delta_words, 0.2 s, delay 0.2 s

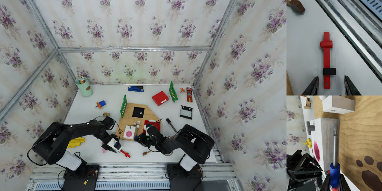R -45 843 311, -80 54 26, 54 84 -9, 13. L -172 853 252, 52 78 -34, -55 1 -84, 41. Camera 887, 0 77 64, 100 0 0

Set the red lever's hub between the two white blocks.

R right 0 close 13 L right 10 down 12 near 2 ccw 1 open 1
